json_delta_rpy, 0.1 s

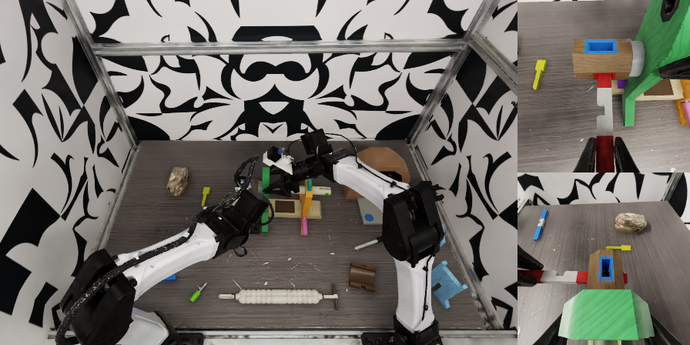R 417 33 172, 5 86 -51, 100 -5 0, 64. L 318 100 150, 70 -6 -71, -8 -100 1, 16. Camera -126 59 882, 63 0 -78, 0 -100 0

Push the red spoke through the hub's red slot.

{"right": {"grip": 0.55}, "left": {"position": {"x": 2.5, "y": -1.1, "z": 0.2}, "rotation": {"roll": 0.0, "pitch": 0.0, "yaw": 0.5}}}
